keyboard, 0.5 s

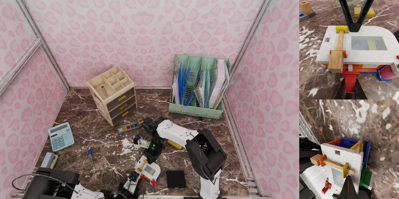R -7 835 283, -26 88 -40, 49 48 73, 0. L -65 877 206, 48 50 72, 83 0 -55, 15. Camera 912, -1 77 63, 100 1 0

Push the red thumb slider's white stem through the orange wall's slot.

L> d5 w8 x15
